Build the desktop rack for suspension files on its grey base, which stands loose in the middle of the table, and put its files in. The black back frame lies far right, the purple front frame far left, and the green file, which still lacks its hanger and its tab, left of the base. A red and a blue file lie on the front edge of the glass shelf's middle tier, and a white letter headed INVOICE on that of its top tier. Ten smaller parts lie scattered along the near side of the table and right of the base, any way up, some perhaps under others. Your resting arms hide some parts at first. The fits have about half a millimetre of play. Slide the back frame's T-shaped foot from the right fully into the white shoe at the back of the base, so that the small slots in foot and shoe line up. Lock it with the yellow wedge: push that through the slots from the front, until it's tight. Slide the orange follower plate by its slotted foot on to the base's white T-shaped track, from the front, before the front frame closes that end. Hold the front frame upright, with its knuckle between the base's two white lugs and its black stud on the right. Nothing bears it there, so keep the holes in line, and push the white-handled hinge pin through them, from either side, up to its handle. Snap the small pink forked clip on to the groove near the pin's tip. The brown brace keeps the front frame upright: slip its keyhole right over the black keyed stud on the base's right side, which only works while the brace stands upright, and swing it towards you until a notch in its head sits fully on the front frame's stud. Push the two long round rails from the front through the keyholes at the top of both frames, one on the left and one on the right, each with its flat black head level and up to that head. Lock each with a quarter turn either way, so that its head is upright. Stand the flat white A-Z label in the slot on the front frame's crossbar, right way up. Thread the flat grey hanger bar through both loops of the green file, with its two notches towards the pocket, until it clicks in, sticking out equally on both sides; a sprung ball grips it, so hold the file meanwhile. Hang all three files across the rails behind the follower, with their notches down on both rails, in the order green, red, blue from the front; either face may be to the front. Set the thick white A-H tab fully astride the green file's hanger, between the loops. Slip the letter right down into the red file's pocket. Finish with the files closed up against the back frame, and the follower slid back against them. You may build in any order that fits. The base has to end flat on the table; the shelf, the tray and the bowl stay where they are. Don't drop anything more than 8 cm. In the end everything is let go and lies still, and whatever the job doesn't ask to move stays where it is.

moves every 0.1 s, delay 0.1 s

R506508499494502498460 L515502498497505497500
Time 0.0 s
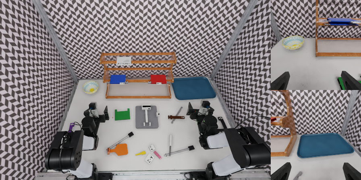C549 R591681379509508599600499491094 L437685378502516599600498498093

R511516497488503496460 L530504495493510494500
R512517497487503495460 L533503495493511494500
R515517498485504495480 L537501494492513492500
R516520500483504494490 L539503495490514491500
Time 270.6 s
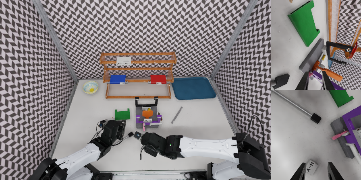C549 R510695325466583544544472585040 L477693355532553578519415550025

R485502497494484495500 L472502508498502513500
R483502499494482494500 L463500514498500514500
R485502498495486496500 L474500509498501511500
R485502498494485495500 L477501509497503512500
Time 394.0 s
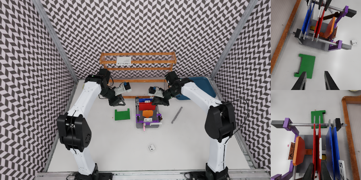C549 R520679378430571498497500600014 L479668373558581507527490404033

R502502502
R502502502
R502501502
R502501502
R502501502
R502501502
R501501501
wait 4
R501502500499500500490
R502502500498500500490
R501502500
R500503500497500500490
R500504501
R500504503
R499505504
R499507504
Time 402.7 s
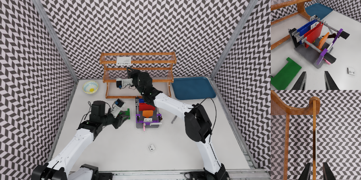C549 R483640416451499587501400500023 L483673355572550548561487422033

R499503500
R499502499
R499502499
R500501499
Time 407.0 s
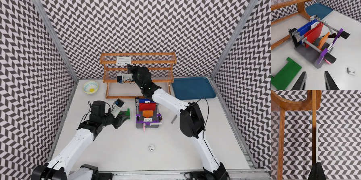C549 R484641425451499587502400500002 L483673355572550548561487422033

R504487467
R508483464497499500499
R515480461495499500499
R519479456490498499499
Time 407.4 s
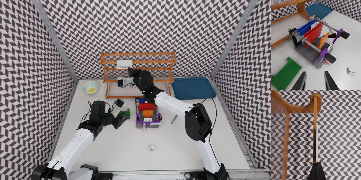C549 R485641416450502587500400502002 L483673355572550548561487422033

R521480453487497499499
R519482457487497499499
R520487459484497499499
R521494460480496499499
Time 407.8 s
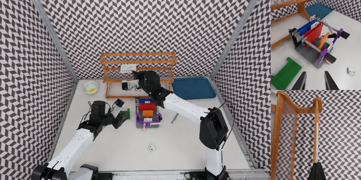C549 R492636405449513585497401514002 L483673355572550548561487422033

R521502459476495498499
R521506458474495498499
R521508461473496498499
R521508464472497498499
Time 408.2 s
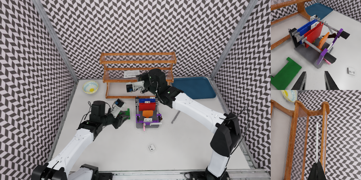C549 R498637394447532578494406535002 L483673355572550548561487422033

R521504466473497499499
R523501467473499500499
R524500467473500501499
R523500466473500501499
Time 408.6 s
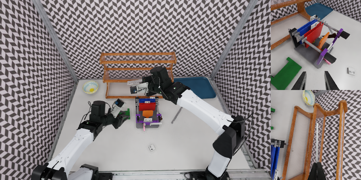C549 R503642387447554566490419558002 L483673355572550548561487422033

R522503467473500501499
R521507468472501501499
R520512470471502501499
R518517472470502500499
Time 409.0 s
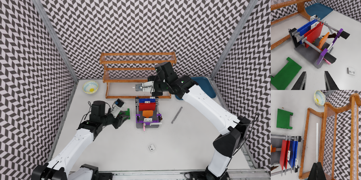C549 R509641381447567552493435576002 L483673355572550548561487422033

R518523474469503499499
R518525474469503499499
R519524476472503499499
R517520479477502500499
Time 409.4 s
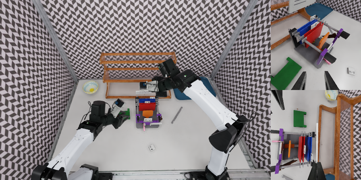C549 R515647376450579535496457590002 L483673355572550548561487422033

R514516483482501500499
R510512485485501501499
R507509488488500501499
R504508491491500501499
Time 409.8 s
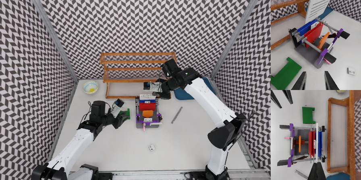C549 R520651374451584524499472596002 L483673355572550548561487422033

R501508495494499501499
R500508497495499501499
R499509499496499501499
R500509499496499500499
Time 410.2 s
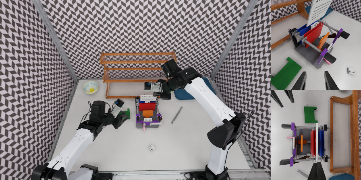C549 R521653374451585521500475597002 L483673355572550548561487422033

R499508498497499500499
R499506497497498500499
R499504497497498501499
R499504496497498501499
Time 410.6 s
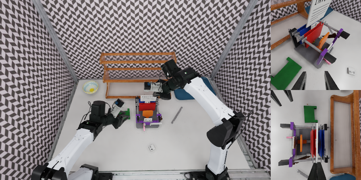C549 R521654374452585521500476597002 L483673355572550548561487422033

R500503496
R500502496
R500503496
R501503497
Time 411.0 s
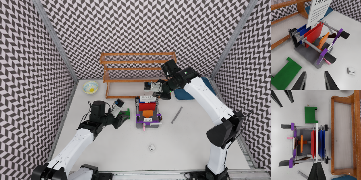C549 R520654374450585520499477597002 L483673355572550548561487422033

R501503497
R501502498
R501502499
hold
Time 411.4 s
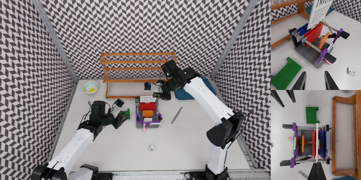C549 R520655373450585518499478598002 L483673355572550548561487422033

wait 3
R500502501
R500505502499500500499
R500506503
R499506505498500500499
